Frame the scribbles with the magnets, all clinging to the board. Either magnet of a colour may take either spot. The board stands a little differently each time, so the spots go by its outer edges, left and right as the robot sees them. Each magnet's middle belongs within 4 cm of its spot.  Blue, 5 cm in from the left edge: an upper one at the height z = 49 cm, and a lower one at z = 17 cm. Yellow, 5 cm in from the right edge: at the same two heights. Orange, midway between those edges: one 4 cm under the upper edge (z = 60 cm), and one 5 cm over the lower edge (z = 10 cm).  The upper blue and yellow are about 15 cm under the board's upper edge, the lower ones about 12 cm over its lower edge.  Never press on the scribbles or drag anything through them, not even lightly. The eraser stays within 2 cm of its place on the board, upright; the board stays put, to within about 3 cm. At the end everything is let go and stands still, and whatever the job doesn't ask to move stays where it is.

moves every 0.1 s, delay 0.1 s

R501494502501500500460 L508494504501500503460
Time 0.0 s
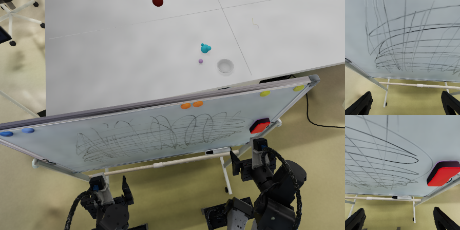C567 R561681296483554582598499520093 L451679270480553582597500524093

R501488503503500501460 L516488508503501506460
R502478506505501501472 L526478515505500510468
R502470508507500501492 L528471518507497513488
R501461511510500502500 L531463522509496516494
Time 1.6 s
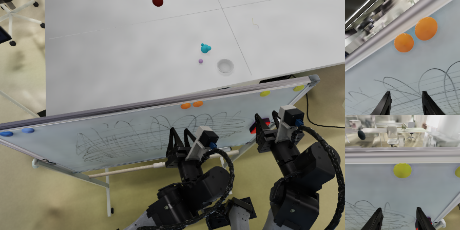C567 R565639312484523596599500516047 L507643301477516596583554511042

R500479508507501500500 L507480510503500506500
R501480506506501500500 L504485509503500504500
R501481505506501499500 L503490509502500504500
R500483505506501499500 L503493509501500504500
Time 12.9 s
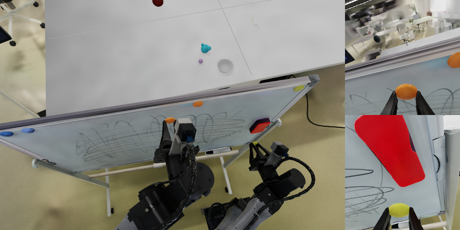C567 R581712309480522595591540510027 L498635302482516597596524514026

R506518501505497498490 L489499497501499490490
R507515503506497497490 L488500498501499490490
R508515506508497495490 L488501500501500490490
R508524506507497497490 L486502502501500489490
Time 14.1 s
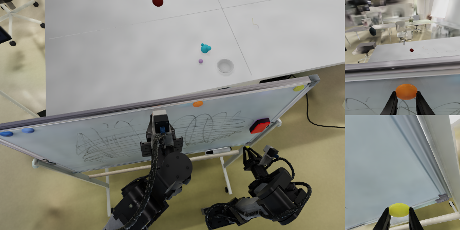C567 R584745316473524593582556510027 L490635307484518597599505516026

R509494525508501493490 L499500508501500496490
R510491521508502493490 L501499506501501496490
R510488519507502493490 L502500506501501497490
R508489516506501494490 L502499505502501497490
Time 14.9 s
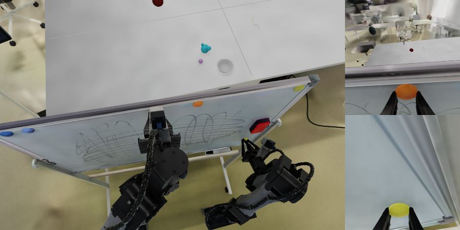C567 R584745324474522594584554511027 L489635309484519597599504516026

R504493512504500496490 L500498509502500497490
R504493511504500496490 L500498509502500497490
R504493510504500496490 L500498508502499497490
R504493509504500496490 L500498508502499497490
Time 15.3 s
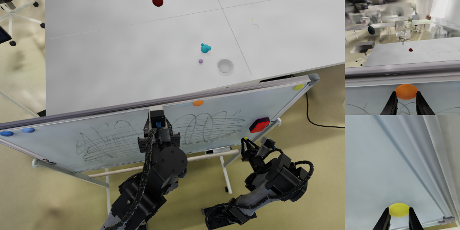C567 R584745324475521594584554510027 L489635309485519597599504515026

R504493509504500496490 L500498507502499497490
R504493509504500496490 L500498507502499497490
R504493509504500496490 L500498508502499497490
R504493509504500496490 L500498508502499497490
R502493504504500495490 L500498503502499497490
R500493498504500495490 L500498498502499497490
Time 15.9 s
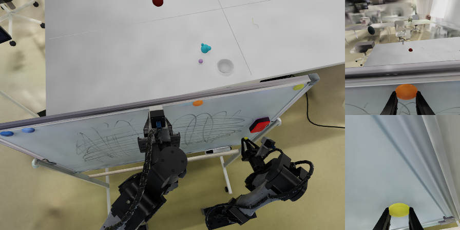C567 R584745324475521594583554510027 L489635309485519597599504515026

R500493499504500495520 L500498499502499497521
R500494499504499496521 L501499499502499498521
R502493501504499495515 L501499499502499498514
R503493502504499495500
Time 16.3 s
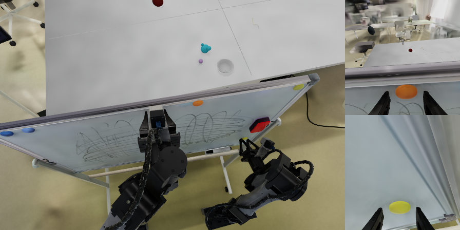C567 R584745324475522594584554510046 L489635309485518597599503515046

R502493502504499495500
R502493502504499496500
R504493492504499496500 L499500492
R505493481503499496500 L499498484
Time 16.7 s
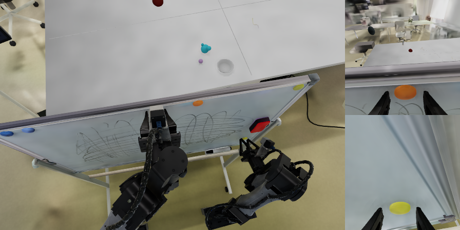C567 R584745324475521595585552511046 L489636310484518597599503516046

R506484472503499494500 L494497475
R503475468503498492500 L487495470
R498477473502497493500 L483496473
R494478478500496495500 L476497477
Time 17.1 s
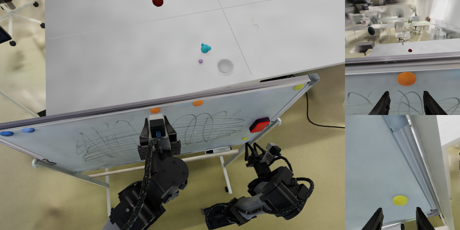C567 R590734316481516597592538511046 L488634302485517597599501515046

R490482483497496498500 L473501481
R492475485497497496500 L470505483
R494481490497497498500 L478503487
R496481493496498499500 L475502491
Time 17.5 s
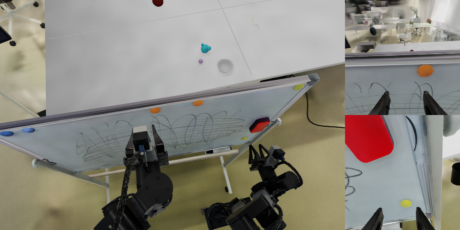C567 R589723312482515597596524514046 L479633296483516597599499517046

R496480495496499500500 L474503493
R498468496498499496500 L469506493498502503500
R500472498499500495500 L478504493499503503500
R500472499499500495500 L479502493499505503500
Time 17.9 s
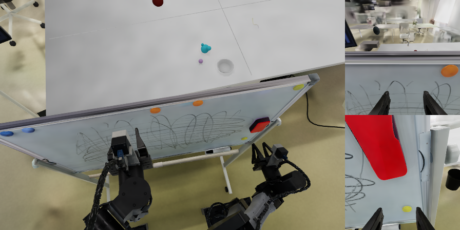C567 R588712311482515597597516516046 L468634294480516597598499520046

R500473499498501495500 L479501495499505502500
R501463499500501492500 L474502497499504502500
R502468500500501493500 L482502497499505502500
R502469500500501493500 L483501496499506502500
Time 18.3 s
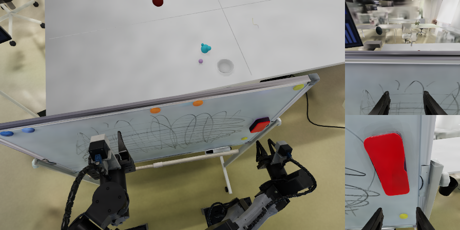C567 R589701311483515598599505516046 L458634292479515596598499522046

R502469500499502493500 L482502496499507502500
R502461500500502490500 L477503496499506503500
R501467499501501491500 L486502496499507503500
R500468500501501491500 L488501497500509502500
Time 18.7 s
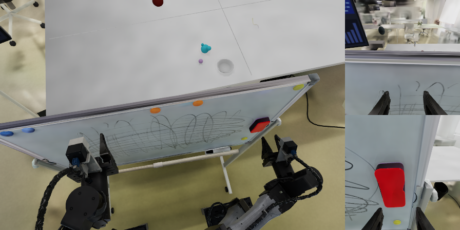C567 R590690311486514598599494515046 L447634290477515596597499524046

R500468500500501492500 L486501498499509502500
R501459501501501490500 L478502496500507502500
R500466501501500491500 L490501498499509502500
R500469501500500492500 L493501498500511502500
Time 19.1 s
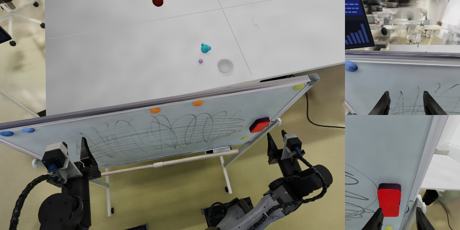C567 R590677311488512599597480514046 L436634288474515596597498526046

R500469500500500492500 L489499498500511502500
R501460501501501490500 L481499496501509502500
R500468500501501491500 L491498498501510502500
R499469501500501491500 L494498501501512502500
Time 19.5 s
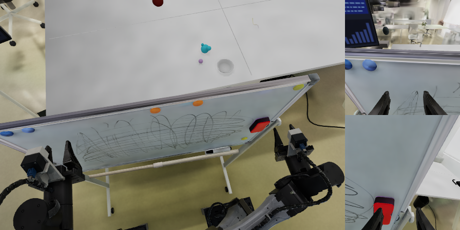C567 R591665312489511599594469514046 L427634286474515595596498527046

R500469502500500491500 L490497502501512502500
R500459502501500489500 L480497501501509502500
R500468501501500491500 L487497503501510502500
R499471504500501492496 L490494504502511502500
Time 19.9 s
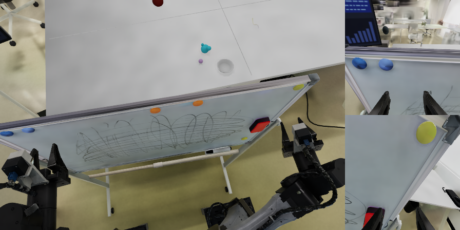C567 R591652312490509599589456513046 L418636285476516596597497525046

R499472507500501493500 L489491504503510503500
R499466509501501491500 L484489502504508504500
R500470507501501492500 L487488503504508505500
R499479509500502494500 L493487506504508505500
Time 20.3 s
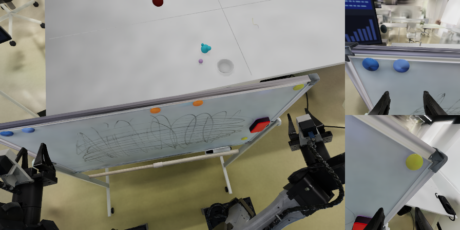C567 R591643315489508599584447513043 L410637286479516596597495522046

R499487511499502497500 L498487509503507505500
R499491513 L500486509503506505500
R501493511498503499500 L500485506503505506500
R502493509499503499500 L500487506503504505500
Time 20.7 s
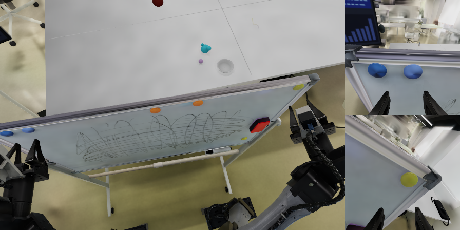C567 R590639319489508599581443514043 L407637289482516597598495519046

R501493507499503499500 L501489505503504504500
R500493506 L500489505503503504500
R500493507499502499500 L500490505502503504500
R500493506 L500490506502503504500
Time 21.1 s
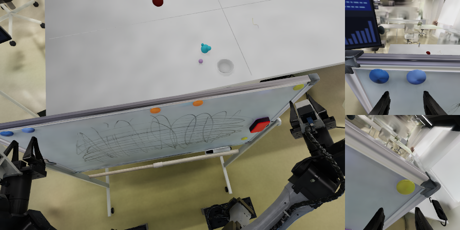C567 R590637322489508599580441513043 L405637290482515597598495519046

R501496505 L501490504502503503500
R501498502 L503490502502503504500
L504490501502503504500
L505489501502503504500
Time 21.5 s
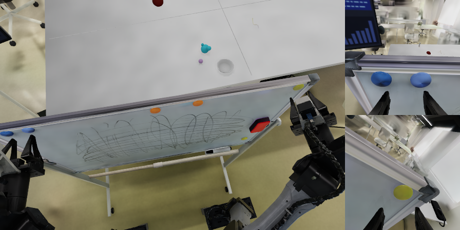C567 R590636323490508599579441513043 L404637291482515597598495519046

R499498499 L505490501502503504500
R499498499 L505490501502503503500
R499498500 L504492500502503503500
L503495500
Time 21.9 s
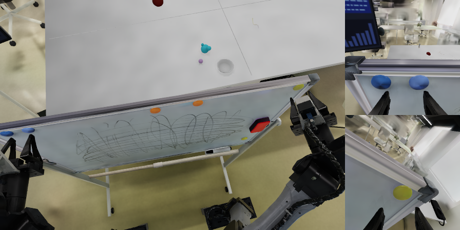C567 R590635323491508599579441513043 L405635291483513598598497517046

L502498501
L501500501
hold
hold
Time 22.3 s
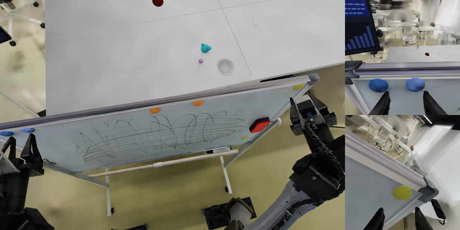C567 R590636323491509599580441513043 L406634292485512598599498516046

hold
R499499504 L504501502
R499499508 L507502503
R499499510 L508502503
R501498509 L508502502
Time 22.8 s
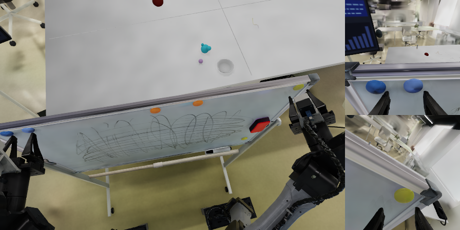C567 R589636325490510599580442514043 L407634293486512598599499514046

R501495506 L504503503499497499500
R499491505502501498500 L501504505499497499500
R497489504503501498500 L498505507499497498500
R497491503 L496505506499497498500
